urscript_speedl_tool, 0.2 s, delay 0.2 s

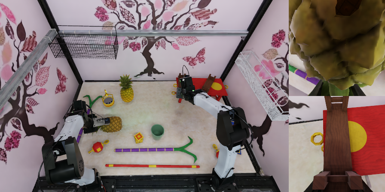R 259 744 641, 8 69 71, 99 0 -12, 48. L -291 806 425, 11 93 34, 17 32 -93, 39. Camera 880, 0 77 63, 100 0 0

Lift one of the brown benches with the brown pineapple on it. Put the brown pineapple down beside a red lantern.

speedl(in_tool([0.000, 0.000, 0.000, 0.00, 0.00, 0.00]), a=5) # right
rq_move(247) # right
speedl(in_tool([-0.007, 0.003, 0.024, 0.01, 0.00, -0.03]), a=5) # left
rq_move(255) # left
